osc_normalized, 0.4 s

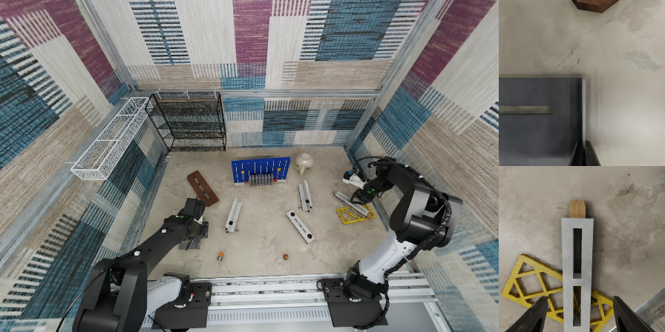R 345 -446 66, 15 13 -98, 64 -77 0, 61. L 224 276 19, 25 1 -97, -1 -100 -1, 3. Camera -46 56 799, 63 -1 -77, -3 -100 -1

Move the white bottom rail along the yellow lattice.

[-0.001, -0.002, 0.002, -0.006, 0.002, -0.007, -0.32, 0.000, 0.000, 0.000, 0.000, 0.000, 0.000, 1.00]
